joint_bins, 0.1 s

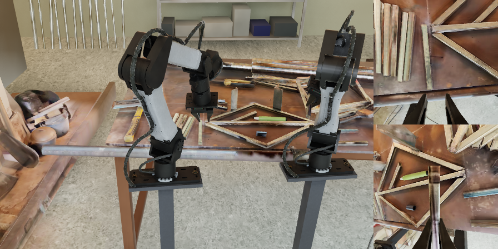R joints -28 64 46 -58 -23 -2, 217 -273 118, 38 25 -89, -32 -87 -38, 11. L joints -38 67 42 -46 -4 -26, 203 91 90, 31 -14 -94, -20 -98 8, 28. Camera -933 259 710, 87 -8 -49, -10 -100 0

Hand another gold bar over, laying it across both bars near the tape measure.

114 139 133 134 141 103 0 129 132 126 131 131 131 74
